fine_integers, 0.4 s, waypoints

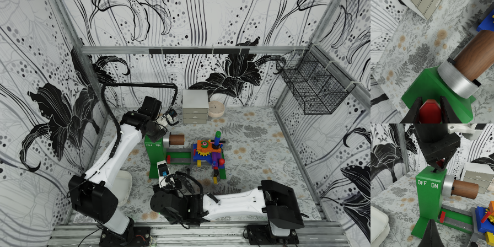R 191 144 229, 94 30 -17, 30 -95 1, 0. L 370 179 245, 51 -10 -85, -72 -60 -36, 22. Camera -125 60 884, 64 -1 -77, -1 -100 0
19137,14438,22907,-22380,-3564,-18894,0,36992,17895,24528,-25661,13248,-7833,2205

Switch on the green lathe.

19127,14465,22916,-22314,-3566,-18887,0,37011,17775,24154,-24845,13196,-6548,758
